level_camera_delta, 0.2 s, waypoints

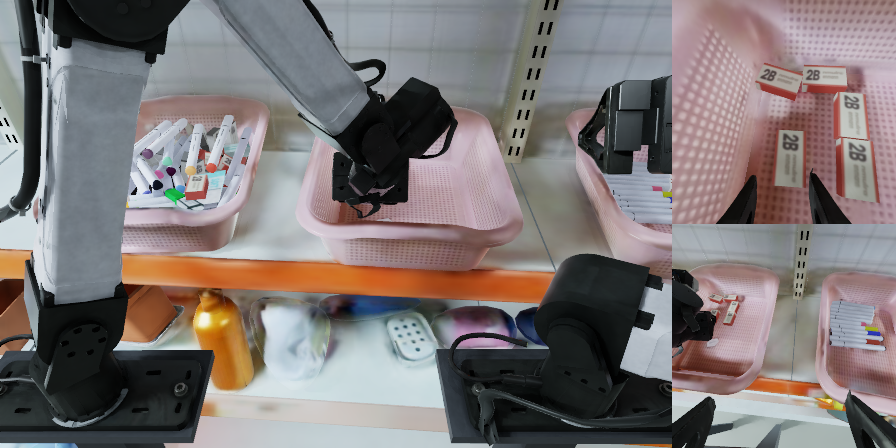R 258 191 352, -2 54 84, 100 1 2, 92. L 36 393 581, -4 66 75, 100 5 1, 35. Camera 425, -1 62 78, 100 2 0

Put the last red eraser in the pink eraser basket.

R500500500500500500500 L488433476502500498501
